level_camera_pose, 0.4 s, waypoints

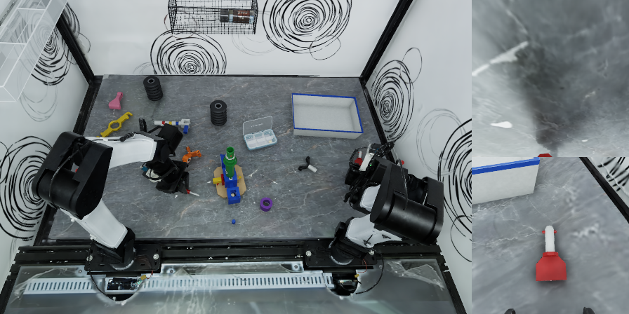R 438 816 478, 27 55 79, 95 -1 -32, 45. L -143 833 401, 33 94 -7, 34 -5 94, 11. Camera 860, 2 85 53, 100 -3 0
R610704370527555579595499468045 L464708350533594493534495594011

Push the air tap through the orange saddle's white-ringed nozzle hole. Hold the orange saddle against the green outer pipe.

R610703370529554579594498467045 L464711348534593487534501594000
